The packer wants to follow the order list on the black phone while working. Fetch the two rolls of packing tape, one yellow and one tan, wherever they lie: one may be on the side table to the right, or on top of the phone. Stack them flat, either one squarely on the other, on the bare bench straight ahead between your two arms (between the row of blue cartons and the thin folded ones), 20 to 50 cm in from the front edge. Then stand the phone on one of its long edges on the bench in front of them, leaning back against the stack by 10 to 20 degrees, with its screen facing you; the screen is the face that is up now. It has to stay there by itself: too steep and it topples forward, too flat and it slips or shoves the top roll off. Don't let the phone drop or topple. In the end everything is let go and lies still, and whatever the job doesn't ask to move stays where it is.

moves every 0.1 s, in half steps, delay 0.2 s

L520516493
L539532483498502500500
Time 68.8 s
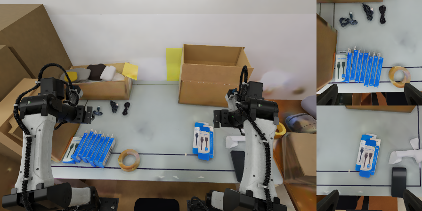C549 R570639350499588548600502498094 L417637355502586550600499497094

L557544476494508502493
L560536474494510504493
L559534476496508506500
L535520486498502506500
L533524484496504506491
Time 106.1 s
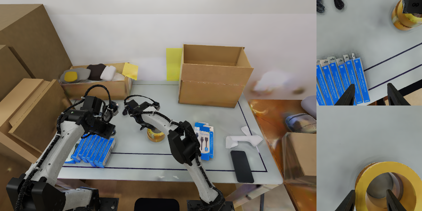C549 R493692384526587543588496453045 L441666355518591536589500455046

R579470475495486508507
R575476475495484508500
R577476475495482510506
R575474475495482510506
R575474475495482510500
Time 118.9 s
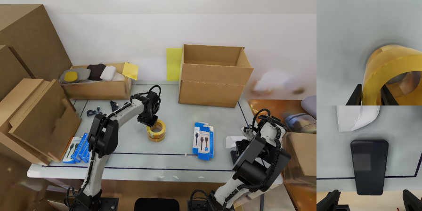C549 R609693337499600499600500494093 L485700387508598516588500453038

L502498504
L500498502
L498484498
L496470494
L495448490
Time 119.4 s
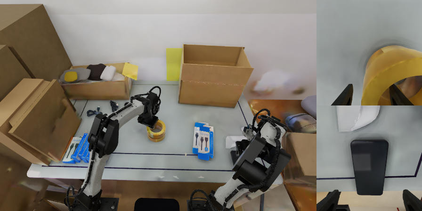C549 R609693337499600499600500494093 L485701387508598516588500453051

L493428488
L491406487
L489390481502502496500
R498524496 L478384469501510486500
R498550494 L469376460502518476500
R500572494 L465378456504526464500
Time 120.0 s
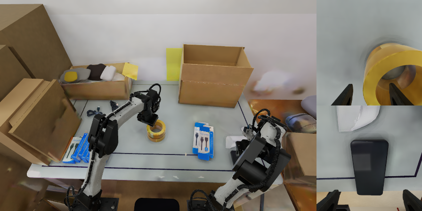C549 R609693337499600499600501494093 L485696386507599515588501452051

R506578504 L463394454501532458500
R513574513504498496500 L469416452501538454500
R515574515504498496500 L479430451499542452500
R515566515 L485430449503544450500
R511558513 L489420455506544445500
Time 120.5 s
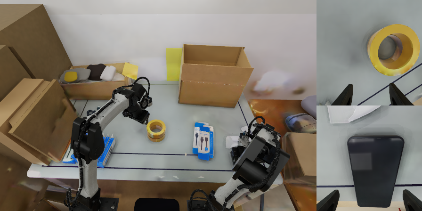C549 R607704334498600498600502493093 L476682381525596512581486443051

R511542511 L489416453508544443496
R509532509 L489412453510544443500
R507526508 L488414447508544443500
R504524504 L488416439506546443500
R502522502 L488416435504544446500
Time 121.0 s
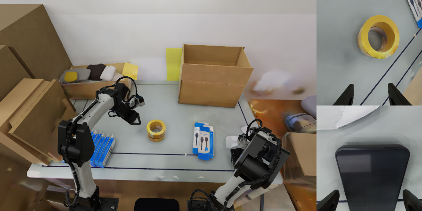C549 R608710335500600500600500493093 L470677377550587505563468429048

R500522502 L490418437503540450500
R500522500 L496420442503534454500
R500518500 L505428456504524464500
R500510500 L506438464502518470500
L504444468500512474500
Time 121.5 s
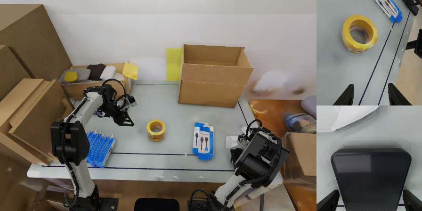C549 R608713336500600499600500493093 L464670370567574494540457419048

L500446470500510476500
L498448472499506478500
L498446474499506480500
L498446474499506480500
L500446476499504480500
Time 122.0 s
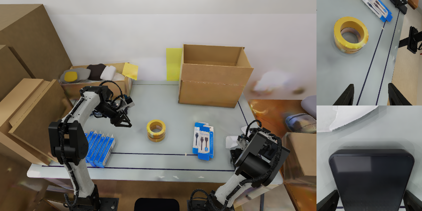C549 R608713336499600499600501494093 L463667367571570490531456416048

R500502502500498500460 L503452478499502482500
R500502502500498500460 L507456482497502482500
R500502500500498500460 L509456483499502484500
R500502500500500500460 L509456485497500484500
R500502500500500500460 L507458486497500484500
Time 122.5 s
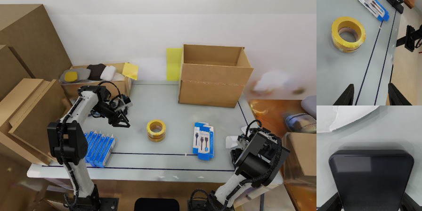C549 R608713336499600499600501494079 L461666366572569488529455415048

L507464488497500486500
L505474488497500488500
L505482490497500492500
L504488494
L502492496
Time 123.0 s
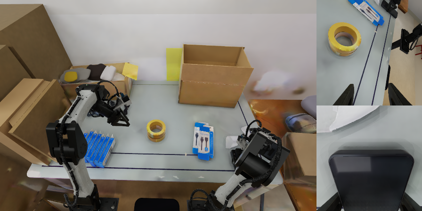C549 R608713336499600499600501494079 L462662365576564487526453415048

L500496496
L498498494
L498498494
L498498496
L500498494
L500500494
L500500494
L500498494
L500498496
L500500494
L500500496
L500500496
L500502496
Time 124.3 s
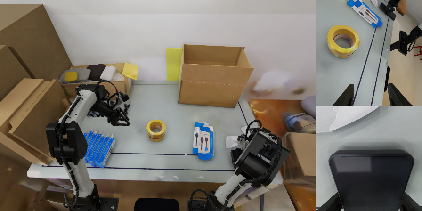C549 R608713336499600499600501494079 L463661364577563488525453415048

L500502496
L500502496
L500502496
L500502496
L500502496
L500502496
L498502496
R498476498 L500504496
R498450498 L502504496
R498422502502502502490 L504506496
R494394502502504504490 L502506498
R496372506506506502490 L502506500
R479366509512512505490 L504506502
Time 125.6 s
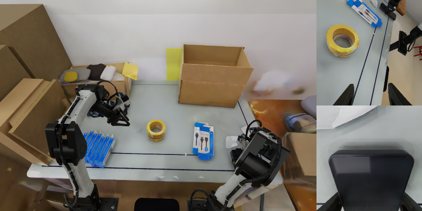C549 R608711335498600498600502494079 L463660364577563487525452416048

R458368509515518511490 L506506504
R440378506515522517490 L506506504
R421394513518528523490 L508506505
R407406518522532527490 L510508505
R411420522522530525490 L511508507506502502500
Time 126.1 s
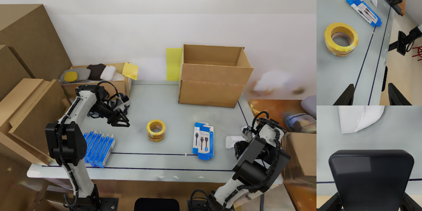C549 R606695337495600502599505488079 L463661363577562487526450417048

R405432524524532525490 L511508511508502501500
R397444525524534527490 L509508513510500499500
R405456520520530527490 L509510515510500499500
R401462524522532529490 L509510517512500499500
R404464530526536528490 L512510523516502499500
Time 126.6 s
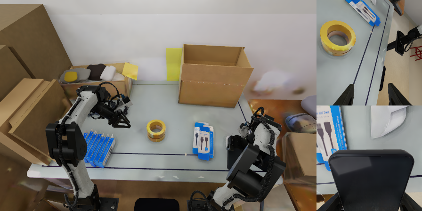C549 R592687340485598513595518475079 L464662361577562485526448419048

R412464530526532524490 L512510523516502499500
R412458538530532524490 L514510527518502499500
R413458544532536526490 L514512529520502499500
R421462541530532524490 L514512531520502499500
R417460544530534526490 L514512533522502499500
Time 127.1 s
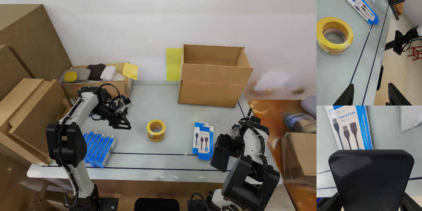C549 R576687342475594523587532462079 L465662359576562483526445421048

R415456548532536528490 L514512537524500498500
R423456545532532526490 L514514537524500498500
R419454547534532528490 L515512539524500498500
R417452554536536530490 L515512539526502498500
R423452551534530526490 L513512539526502498500
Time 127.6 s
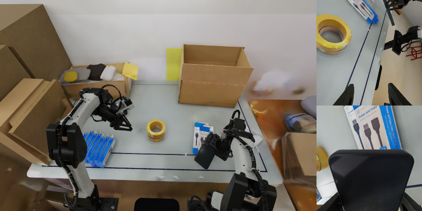C549 R561688345470589535575544451079 L466663358576562481527444422048

R423448553536534528490 L513512539526502498500
R424444559538538530490 L515512539526502498500
R433446554536534526490 L515512539526502498500
R432440559538536528490 L515512539526502498500
R430436567540540527490 L513512539524500496500
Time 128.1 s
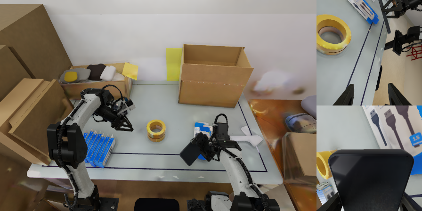C549 R545689347466582546562557446079 L467664358576562481527444422048

R438434562540538525490 L511510539526500496500
R432428565542540529490 L513510539526500496500
R432422571546544531490 L515508541526502496500
R438422566546540529490 L515508541526502496500
R432422567544540533490 L515508541526502496500
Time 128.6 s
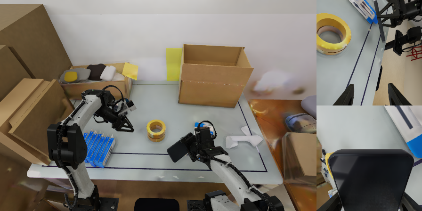C549 R531691351467576557549565442079 L468665358576562482527444422048

R428424569542542535490 L513510541526502496500
R424424569542540535490 L513510539524502496500
R420420565542536535490 L513510539524502496500
R430414565540534533490 L515508539524502496500
R434408562538530532490 L513508539524500496500
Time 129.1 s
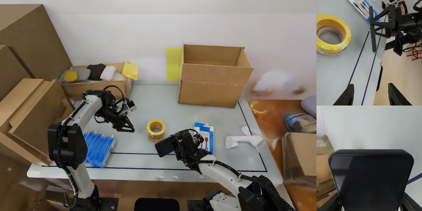C549 R517692355471567568536573442079 L468666358576563482527444421048

R438398562538526532490 L513510539524500496500
R440390562538522534490 L513508539524502496500
R444388558536518532490 L513506539526502496500
R449394553534514530490 L510504537524502496500
R453400547530512528490 L508504536522500497500
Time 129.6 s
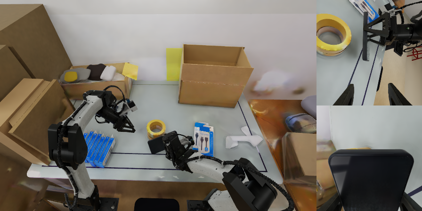C549 R509693358477563574529577443079 L469666358576563482527445421048

R455404545530512528490 L506504530518500497500
R453404541528510526490 L505504522514500497500
R451404541528510526490 L503502514508500497500
R453404541528508526490 L503502508
R460406539528508526490
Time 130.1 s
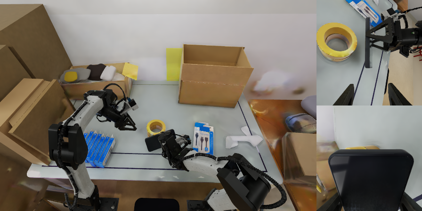C549 R505692360478561576527579444079 L470667362576563487526452416048

R468408536526508526490
R468408534526508526490
R468408534526508524490
R468408534526508524490
R472416532524506523490
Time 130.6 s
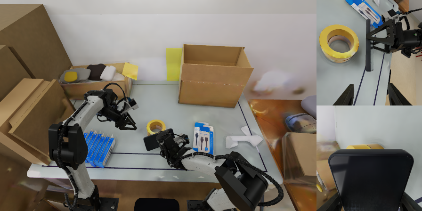C549 R503692361478560577526580445079 L470667363576563488526453416048

R481438521519506519490
R493462511511504511490
R498478502506502506490
R500484500
R498488500
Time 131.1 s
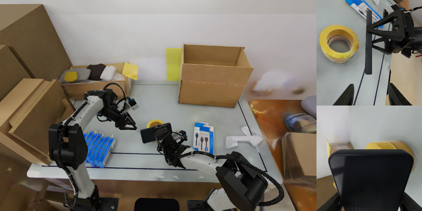C549 R500683365476550583516586452079 L470667363577563488526453416048

R498494500
hold
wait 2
L524516496
L542528497500502500500
L544528499
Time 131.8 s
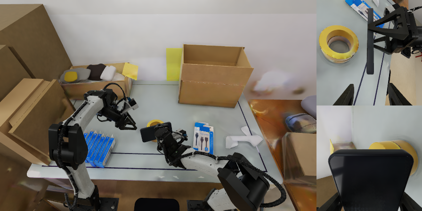C549 R500681365476549584515587454079 L471667363577563488526453416048

L541520509508500499500
L531516516510498499500
L529516516510498499500
L527514514510498499500
L517508515510498499500
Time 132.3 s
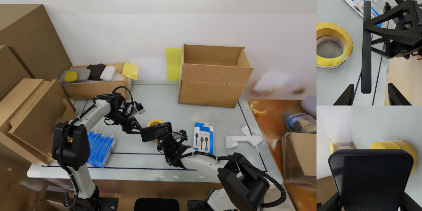C549 R500681366476549584515587454079 L478673360576563484524449417048

L515506515510498499500
L513504515512498499500
L515508513510498499500
L515508511510498499500
L513504513512498499500
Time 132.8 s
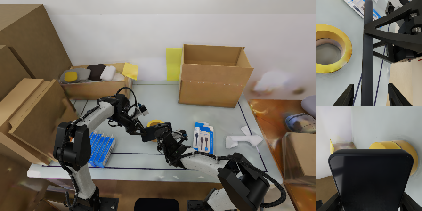C549 R500681366476549584515587454079 L482676360576563484525449417048

L511500513512498499500
L509498513512500499500
L507494514512500499500
L503494514512500499500
L503494514512500499500
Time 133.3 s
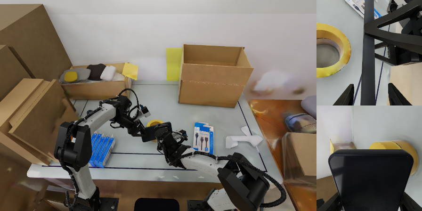C549 R500681366476549584515587454079 L484678359576563484525448418048

L501494512510500499500
L501494512510500499460
L501494510510500499460
L501494508508500499473
L502492504504500500487
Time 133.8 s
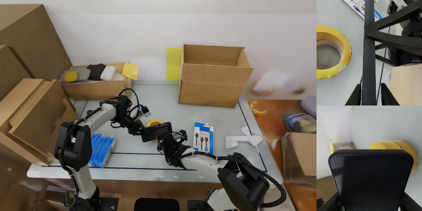C549 R500681366476548584515587454079 L484678360576563485525450417021

L502492502504500500488
L502492502504500500487
L502494502
L502494502
R500504498 L502496502
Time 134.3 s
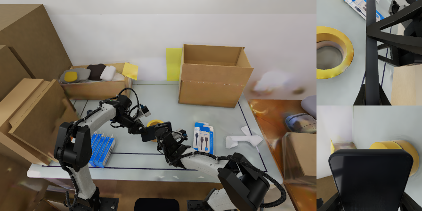C549 R500680366475548584515588454079 L484678361576563486525452416013

R500504498 L502496502
R500504498 L502496502
R500506498
R502506498
R502506498
R502506498
R500506498
R502506498
R502506498
R500506498
R500506498
R500504498
R502504498
R500504498
R500506498
R500504498
R500504498
R500504498
R502504498
R502504498
R502504498
R500504498
R502504498498498500516
R500504498498498500516
R502504498498500500514
R504500502 L494500498
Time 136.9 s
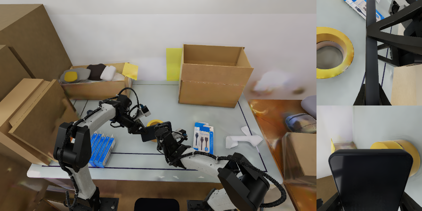C549 R499680366475548584515588454086 L485678361576564487525453415013

R504498502 L490500499496496500490
R504498504 L490500499
R511486483 L492502497
R516474463 L492502497
R535464446 L494504496494498500490
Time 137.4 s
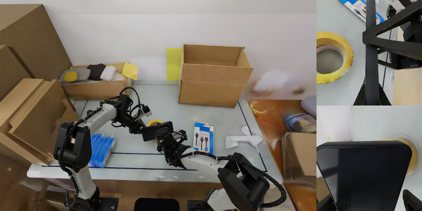C549 R499681365474549583515587453093 L486677361576563487524454414013

R556466436 L496504494
R570490441497506492500 L498504494
R585512450493506488500 L498516494500506502490
R592522462491506487500 L493530492506514502490
R594526468491504485500 L491540493510518503490
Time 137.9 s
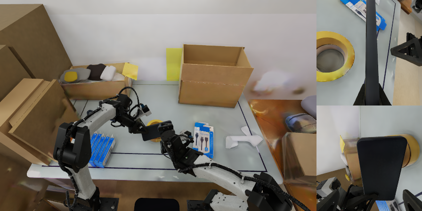C549 R504668356470544585510590457093 L485677362576563488524454414013

R596524474491502485500 L489554493514526505490
R590526472491496485500 L489566493514530507490
R581530475491494485500 L489574493513530509490
R549536479489492485500 L489572493505522510490
R533540480489488487500 L488576495509524511490
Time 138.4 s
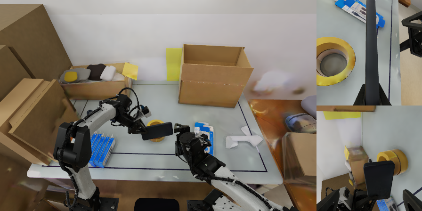C549 R522664352475543587507590458093 L485678362576564487514465407013

R529540482489488487500 L488580497511526511490
R535534484491492489500 L488584497511528511490
R521528485493492490500 L490584499505520512490
R505532488493492490500 L492576501501514510490
R499534492493492490500 L492568501497508510490
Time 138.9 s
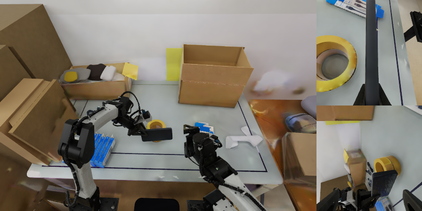C549 R531664350476545586509589456093 L484685362573566484502475403013

R500532494495494492500 L494566500497506508490
R502530496495496492500 L494568500495504508490
R502530496495496492500 L494568500495504508490
R502520498498498494500 L492570499493504509490
R502510500 L492566497491504509490
